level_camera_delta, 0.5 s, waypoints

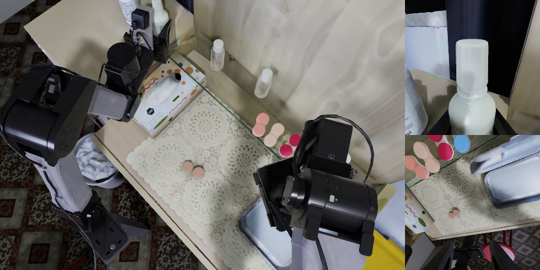R 120 578 90, -10 97 21, 32 24 -92, 45. L -109 648 516, 35 2 94, 94 0 -35, 43. Camera 798, -1 95 32, 100 1 0

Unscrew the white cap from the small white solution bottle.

R500499500500500500501 L509469472500500501487
